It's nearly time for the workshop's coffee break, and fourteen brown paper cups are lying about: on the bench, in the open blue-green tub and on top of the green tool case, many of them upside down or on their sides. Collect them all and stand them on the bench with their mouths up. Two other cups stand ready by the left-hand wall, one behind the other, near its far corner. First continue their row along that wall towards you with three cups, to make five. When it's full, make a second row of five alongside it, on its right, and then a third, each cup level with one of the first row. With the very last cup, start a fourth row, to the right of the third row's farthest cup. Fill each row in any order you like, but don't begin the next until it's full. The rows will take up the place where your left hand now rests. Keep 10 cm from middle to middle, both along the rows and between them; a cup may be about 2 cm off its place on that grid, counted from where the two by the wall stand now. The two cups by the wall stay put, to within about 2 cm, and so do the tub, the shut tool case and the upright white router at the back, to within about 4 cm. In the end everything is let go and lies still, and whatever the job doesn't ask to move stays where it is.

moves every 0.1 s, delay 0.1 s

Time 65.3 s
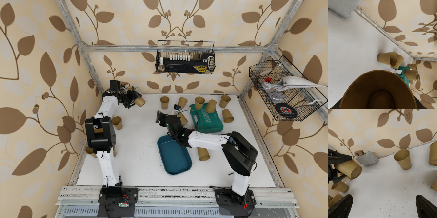C551 R500678388471531590588545513093 L453681423554563556566427517068

R533544499480468452500 L437526547525491548490
R533535502481467458500 L438526544522490547490
R532531502482466462500 L439527541520489546490
R530531504484468466500 L443527537517489543490
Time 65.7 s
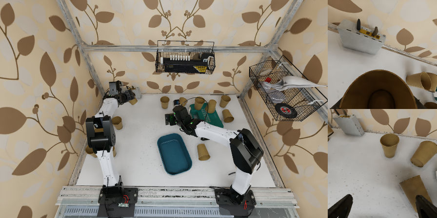C551 R512686393470558575595509532093 L437685434522563574590458508068

R527537505484470469500 L447525533515489540490
R523544507486475475500 L454524528512490533490
R521544508487480480500 L461525523510491526490
R517541506490487487500 L469524517507493517490
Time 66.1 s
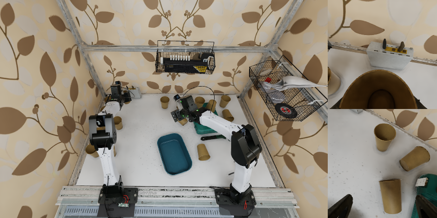C551 R521689400471572563585488552093 L425691441496555583599489512068

R512535507492493493500 L475525513504494511490
R507531502494496496500 L482523509502496506490
R504528501494498498500 L488522506501497504490
R502523499495498499500 L492519505501498503490
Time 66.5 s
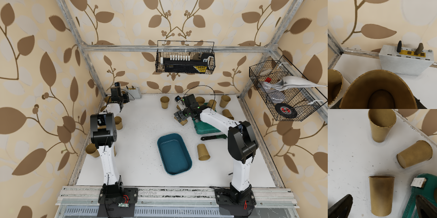C551 R526696403473577558580484558093 L419694444488552585599498515068

R500519498495499499500 L494518504500498503490
R499518497495499500500 L494519504500498502490
R499517497496499500500 L494519504
R499516497496499500500 L495519504
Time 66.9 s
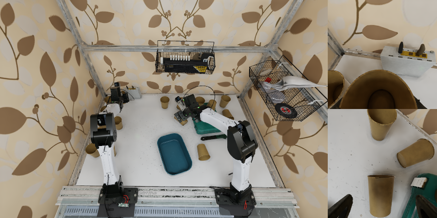C551 R526697404473577558580484558093 L419694444487551585599498516068

R499516497496499500500 L495520504
R499515498496499500500 L496518502
R500511498497500500500 L497511501
R501506499 L498502501
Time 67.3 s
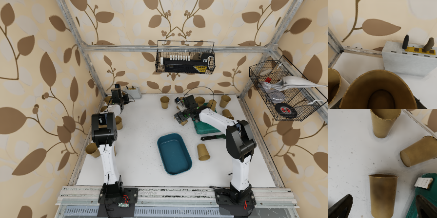C551 R526700403473579555579486560093 L418699445486552584599499517068

L498496502
L499496501
L500498500
hold
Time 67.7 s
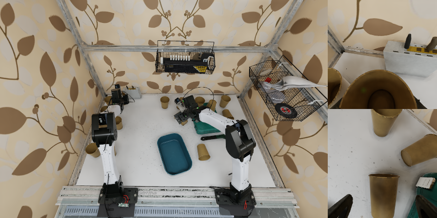C551 R526701403472579555579486560093 L417699445485551585598500517068

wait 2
R499512503501500500500 L500503503503500502490
R497524508502501501500 L500507507507500505490
R497536511 L500519506506500505490
R497544514 L501532504504501504490
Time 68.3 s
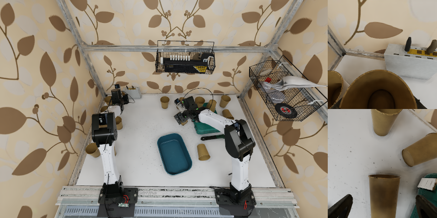C551 R526704404472579555579486560093 L417699446484547587598501518068

R497537515 L502533501501501503490
R495526516 L503526501
R494513514503500502483 L504513502501501501490
R495506511503500501483 L504507502
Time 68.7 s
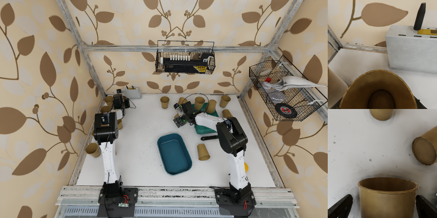C551 R526718406474580554579486559089 L416709446483546587598504518068

R495500509503500501472 L504507500499500500516
R496496508503500501481 L504508499499500500516
R497496507502500501490 L503508499498500500512
R497495507502500501493 L503507499
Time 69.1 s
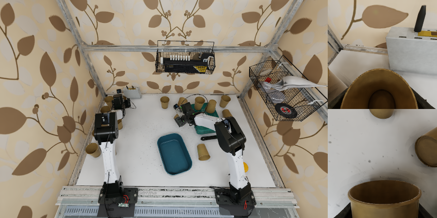C551 R525720407473580554579487559064 L416709446482545588598504518082

R497495507502500501493 L503508499
R497495507502500501493 L504508499
R499489501500500500490 L507500496497501499500
R502483495498499498490 L510491494497501498500
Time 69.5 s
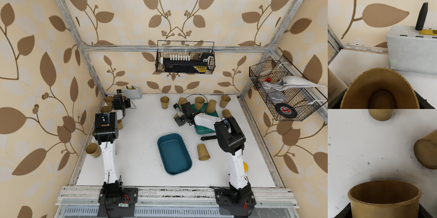C551 R525720408473579555580486559064 L416710446482545587598504518082

R501472493497499499504 L515482486495503497500
R499462492498498500500 L519473480494505496500
R485454495502494504490 L523460469493513492500
R473449497505490508490 L526450463492519489500
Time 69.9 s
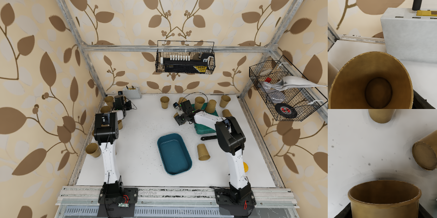C551 R525718408474581552579487560064 L418713443483552584598505517082

R461451501509486511504 L536449456490527481500
R452456502510482513500 L543454451487531476500
R443459502512479515490 L549463445484534470506
R438460504514478517490 L556469440482536466506
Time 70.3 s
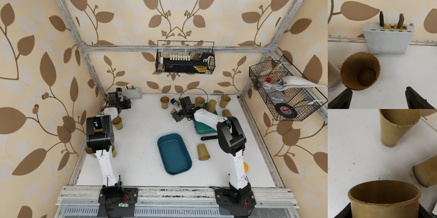C551 R516707410460574554574491567064 L426698431510560579599489495083

R435468504515477517504 L560468441482536463509
R434478502515476516500 L561461444483535462507
R434484499515476515490 L559457450486532462500
R435483498515477515490 L556457454487529463500
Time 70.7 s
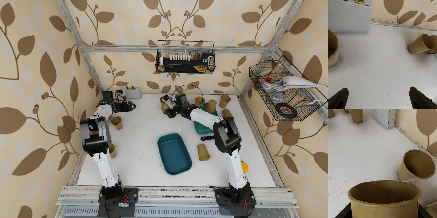C551 R499699413439559553560492579064 L440693417551564557586456472093

R438481496516479515504 L550469463487523468500
R441480496516480515500 L544480471487519472500
R449482494515483512500 L538492480489513480500
R455486494513486510490 L536495486493509486500
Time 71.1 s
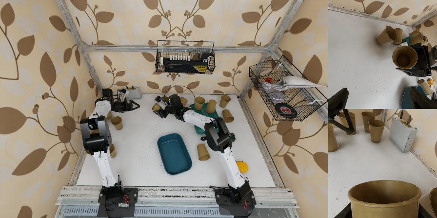C551 R483697414424546547547489587064 L450687410574554541567435463093

R466488491509490507490 L530494490496507491500
R473490489507492505504 L523494492497505493500
R483491491504495503500 L514494493497503494500
R488492493504496502490 L509494494497502494500
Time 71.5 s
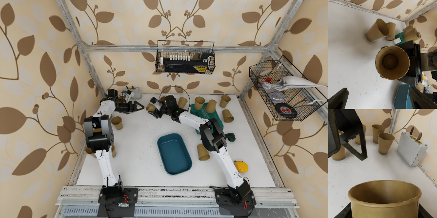C551 R473696413417536542539484591064 L458688408580551533560429462093

R492493496503498501490 L507494494497502494500
R493495496502498501504 L507494494498502494500
R493496496502498501500 L507494494498502494500
R493496496 L507494494498502494500
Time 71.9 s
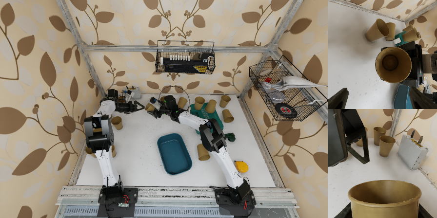C551 R472695413416535542538483591064 L459688408580550532560429463093

R494498495502498501490 L507494494498502495500
R495499496 L505496495498502496500
R497500498500499500504 L503497496498501498500
L502499497
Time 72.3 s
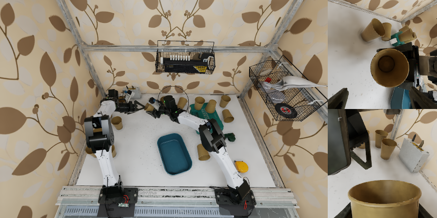C551 R470694412415533541537482591064 L460687407583547531556426462093

R501502501
R502502500499500500490
R502501500
R502501500500500500504
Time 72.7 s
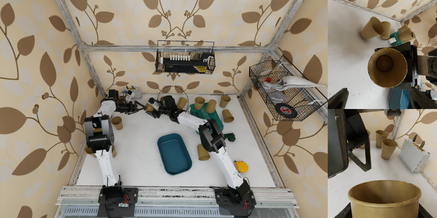C551 R470694412415533540536482591064 L460687406583547530555425463093

R502501501
R502501501
R502501501500501499490
R502501500
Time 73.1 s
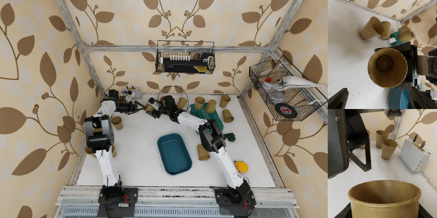C551 R469694412415533540536482591064 L461687406583547530555425464093

R502501500500501499504
R502501501
R502501501
R501501500499501500490
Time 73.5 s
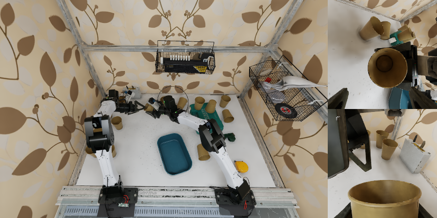C551 R469694412415533540536482591064 L461687406583547530555425464093

hold
R501500500499500500504
R501498501
R500497501500500500490
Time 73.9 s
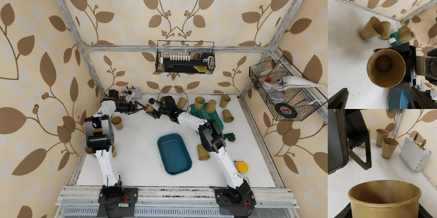C551 R470695411415533540536482591064 L461687406583547530555425464093

R499497500
R499498500500500500504 L500494503504500499500
R500497500 L500490505508501498500
R500497500 L499490507512501497500
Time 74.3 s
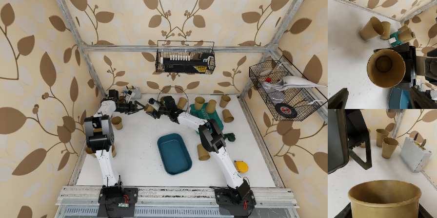C551 R470695411415534540536482592064 L460687406583547530555425463093

R500497501500500500490 L498491506513501496500
R500497501 L499490503514502495500
R500496501501500501504 L499485503516503495500
R499496500 L498480504519502495500
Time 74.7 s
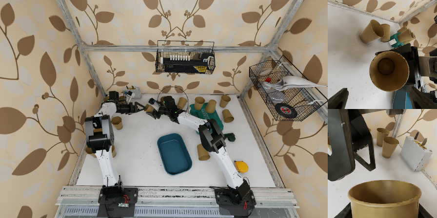C551 R470695411415534540536483592064 L461689407584543532554427458093

R499496500501500501490 L496477506520501495500
R499497501 L507479507520502495500
R500496501501500501504 L519481509520503495500
R500497501 L528491510516503495500
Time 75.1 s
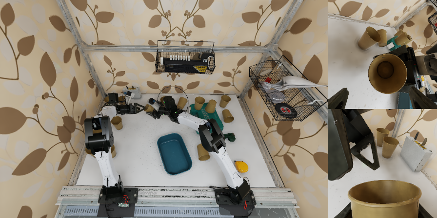C551 R470695411415534540536483592064 L461688409586536537551431449093

R499497500501500501490 L533499511513503496500
R499497500 L530500510509503497500
R499497500501500501504 L523504510506501498500
R500497501 L513508509503500499485
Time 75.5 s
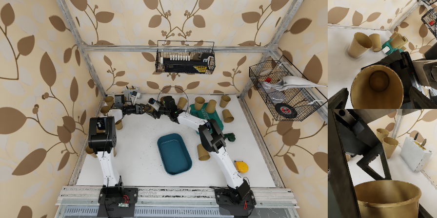C551 R470695411415534540536482592064 L472687410588529537546435440093

R501499501500500500490 L508511508501499500485
L503510506501499500472
R500500499500500500504 L501507505501499500480
L501505503501500500489
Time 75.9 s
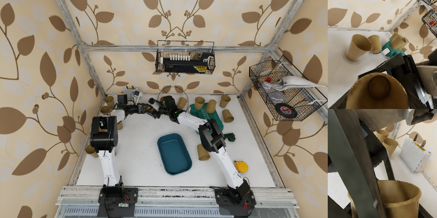C551 R470694411415533540536482591064 L474689412588528538547435440069

R500500500500500500490 L502504502501501500493
L502504502501501500493
R500500500500500500504 L502504502501501499493
R500500500500500500518 L501504502
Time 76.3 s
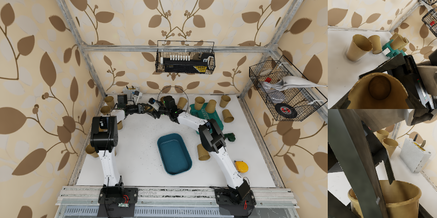C551 R470694412415533540536482591064 L474689412588528538547435440068

R500500499500500500518 L501504501
R500500499499500500512 L501503500
hold
L499496500
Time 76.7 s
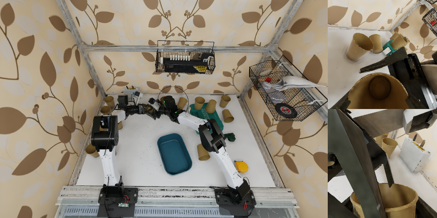C551 R470694412415533541537482591081 L475691412588528537546435440068

L499497499
R508495500500500500512 L499497499
R515490500501501501512 L499497499
R524490494500501500507 L480507504491490505490
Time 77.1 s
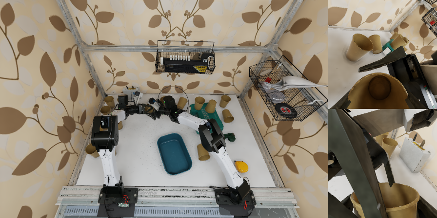C551 R470695411415534541537482591089 L475690412589528537546435439068

R531487491499502500500 L460515510482480511490
R538490485493506497500 L450514511479476514490
R541495479486510495500 L443506512480474516490
R546500469479514492500 L447500508484477518490
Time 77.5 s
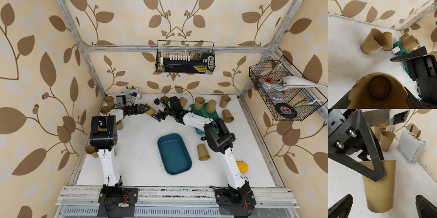C551 R481694408418538542540486591093 L467695414581540544558431456067

R552507462474517490500 L452498504486479520490
R559511455470520487500 L454496502488480522490
R564515451468523485500 L453496501489481524490
R569516447467526484500 L451495500490482525490
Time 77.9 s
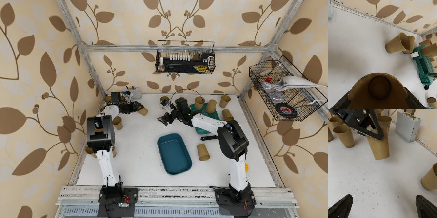C551 R495692396428553544553502585093 L454697417564558551575438477067

R572517442466528483500 L450493499491483527490
R576519438466530481500 L450492498492484527490
R578519436466531480500 L451491497492484528490
R579520435467532479500 L451489496493485528490
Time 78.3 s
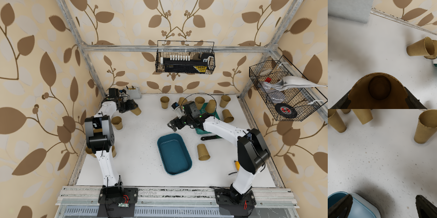C551 R513690380446573542574516566093 L443697419542574553589454493067

R579521434469532478500 L450487495493486528490
R576522437471530478500 L452488495494488526490
R574521439473529478500 L454489494494488525490
R567520445476526479500 L457494494494489523490
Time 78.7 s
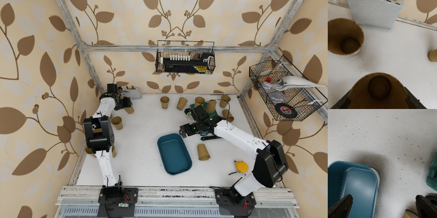C551 R532690363468588534591518537093 L432693420518582554597475505067

R563519449478524480500 L459497494493490521490
R553520457482519482500 L464501495494491518490
R546521464485515485500 L467504496495492516490
R536523474488509488500 L472512494495494512490
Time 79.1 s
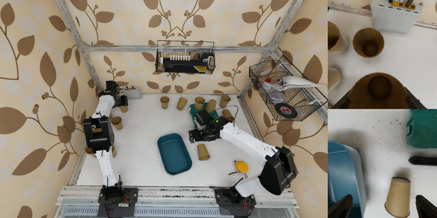C551 R546694352487596524598510514093 L424690421502584554599491512067

R529524481491505490500 L475515494495495508490
R522521486493503492500 L479516493495495506490
R517519489494501493500 L482519492494496505490
R512513492495501494500 L486517493495497504490
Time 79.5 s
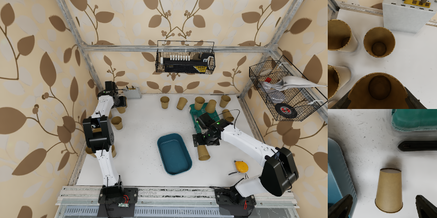C551 R553699347494598518600505507093 L420692420496585553599495515067

R510509494496500495500 L489514494495497504490
R509508494496500495500 L489512494496497504490
R509508494496500495500 L489510495496498504490
R509508493496500495500 L489510495496498504490
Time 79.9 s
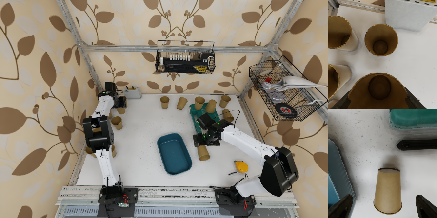C551 R553700347494598518600505507093 L420693420496586551599496515067

R509508493496500495500 L489509495496498504490
R508508493496500495500 L491508495497498504490
R507507493496500496500 L493505495498498503490
R505506494497500497500 L497503496
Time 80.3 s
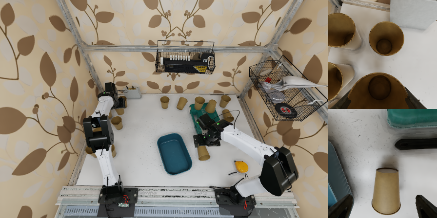C551 R554701347496599517600503506093 L417695419493587550599499517067

R504503496
R502501498 L500498500
L501498500
L501498500
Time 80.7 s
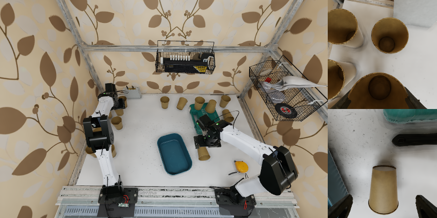C551 R556702346498599514600501506093 L417696419491587548598500518067

L501498500
L501497500
L501497501
L501497501
L501497501
L501497501
L501497501
L501497501
L501497501
L501497501
L500497501
L501497501
R495510507502499502500 L500495509510501500490
R492521514505499503500 L500492516519502500490
R492535514504499503500 L500502512518502500490
R494543512503500503500 L500506510516501500490
